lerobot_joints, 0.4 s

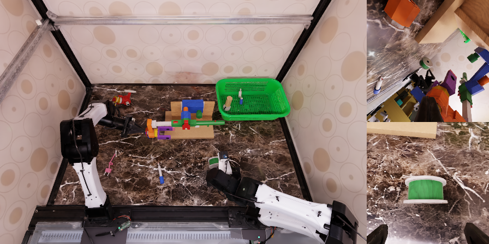R joints 66 51 26 -37 33 46, 178 -175 78, 65 7 -76, 10 -100 0, 89. L joints 4 125 90 -76 65 -21, 370 183 108, -6 -91 -41, 65 -35 68, 0. Camera -89 -15 912, 53 0 -85, 0 -100 0
{"right_j1.pos": 66.1, "right_j2.pos": 50.9, "right_j3.pos": 25.6, "right_j4.pos": -37.2, "right_j5.pos": 33.1, "right_j6.pos": 46.1, "right_grip.pos": 98, "left_j1.pos": 4.2, "left_j2.pos": 124.5, "left_j3.pos": 90.2, "left_j4.pos": -75.8, "left_j5.pos": 64.5, "left_j6.pos": -20.5, "left_grip.pos": 0}

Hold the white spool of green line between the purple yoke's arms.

{"right_j1.pos": 56.5, "right_j2.pos": 58.9, "right_j3.pos": 28.1, "right_j4.pos": -28.8, "right_j5.pos": 23.1, "right_j6.pos": 37.0, "right_grip.pos": 99, "left_j1.pos": 4.2, "left_j2.pos": 124.5, "left_j3.pos": 90.2, "left_j4.pos": -75.8, "left_j5.pos": 64.5, "left_j6.pos": -20.5, "left_grip.pos": 0}
